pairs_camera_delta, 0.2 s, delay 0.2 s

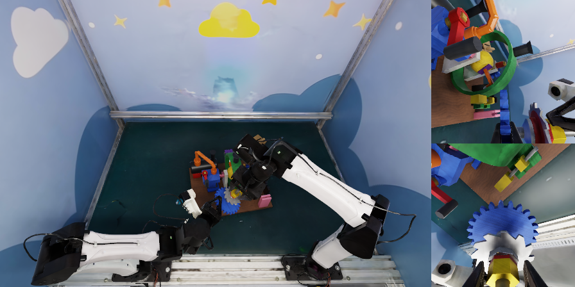R 70 166 705, -40 59 70, 75 65 -12, 39. L 10 199 734, 47 -53 71, 40 -59 -70, 8. Camera 879, 2 -64 -77

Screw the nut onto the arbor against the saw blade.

R: position x=+0 y=+0 z=+0 rotation rx=+10.0 ry=-14.4 rz=-17.5 grip=+1 | L: position x=+0 y=+0 z=+0 rotation rx=+0.0 ry=-0.1 rz=+0.1 grip=-8
